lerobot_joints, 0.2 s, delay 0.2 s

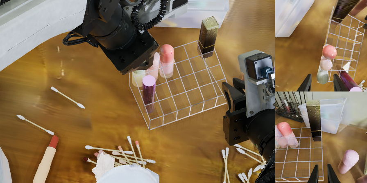R joints 9 119 40 59 -25 -8, 450 -83 51, 77 55 -31, 58 -82 -1, 16. L joints -16 116 92 -45 11 25, 444 70 97, 30 -28 -91, -69 -73 0, 37. Camera -14 -44 765, 50 13 -86, 25 -97 0
{"right_j1.pos": 9.4, "right_j2.pos": 118.8, "right_j3.pos": 40.3, "right_j4.pos": 58.6, "right_j5.pos": -24.8, "right_j6.pos": -7.6, "right_grip.pos": 17, "left_j1.pos": -15.5, "left_j2.pos": 115.6, "left_j3.pos": 91.9, "left_j4.pos": -44.7, "left_j5.pos": 11.0, "left_j6.pos": 25.5, "left_grip.pos": 39}

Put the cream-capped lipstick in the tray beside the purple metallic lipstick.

{"right_j1.pos": 9.6, "right_j2.pos": 121.9, "right_j3.pos": 40.2, "right_j4.pos": 62.9, "right_j5.pos": -24.0, "right_j6.pos": -8.0, "right_grip.pos": 17, "left_j1.pos": -15.6, "left_j2.pos": 117.0, "left_j3.pos": 92.0, "left_j4.pos": -44.3, "left_j5.pos": 10.9, "left_j6.pos": 25.4, "left_grip.pos": 40}
